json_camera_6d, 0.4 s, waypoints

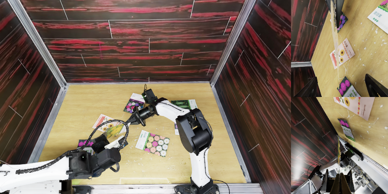R -100 138 828, -88 47 10, 48 82 32, 3. L -174 209 750, 7 -32 94, 47 84 25, 80. Camera 883, -1 -63 -77
{"right": {"position": [-0.100, 0.138, 0.828], "rotation": [-0.069, -0.322, 0.944, 0.475, 0.821, 0.315], "gripper": 0.003}, "left": {"position": [-0.174, 0.209, 0.750], "rotation": [0.880, -0.428, -0.207, 0.471, 0.845, 0.254], "gripper": 0.080}}

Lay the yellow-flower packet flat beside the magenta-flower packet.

{"right": {"position": [-0.094, 0.139, 0.831], "rotation": [-0.116, -0.267, 0.957, 0.480, 0.828, 0.289], "gripper": 0.000}, "left": {"position": [-0.166, 0.213, 0.744], "rotation": [0.887, -0.383, -0.257, 0.450, 0.841, 0.301], "gripper": 0.081}}
